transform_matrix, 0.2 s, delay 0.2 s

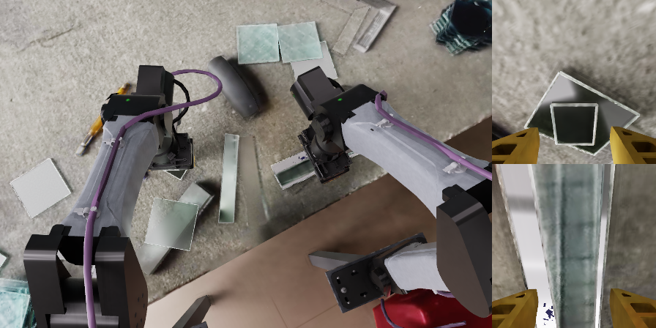R 247 -197 20, -6 0 -100, -100 -5 6, 46. L 353 81 22, -4 3 -100, -32 -95 -1, 45. Camera 149 -1 755, 19 -7 -98, -36 -93 0
right matrix: 0.050 -0.997 -0.062 0.247 -0.999 -0.050 -0.004 -0.197 0.001 0.062 -0.998 0.020; gripper: 0.046
left matrix: 0.947 -0.319 -0.036 0.353 -0.318 -0.948 0.026 0.081 -0.042 -0.013 -0.999 0.022; gripper: 0.045

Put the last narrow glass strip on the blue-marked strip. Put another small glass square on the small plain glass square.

right matrix: 0.129 -0.992 0.001 0.250 -0.992 -0.129 -0.004 -0.182 0.004 -0.001 -1.000 0.065; gripper: 0.047
left matrix: 0.974 -0.226 0.004 0.341 -0.226 -0.974 0.002 0.103 0.003 -0.003 -1.000 0.073; gripper: 0.047
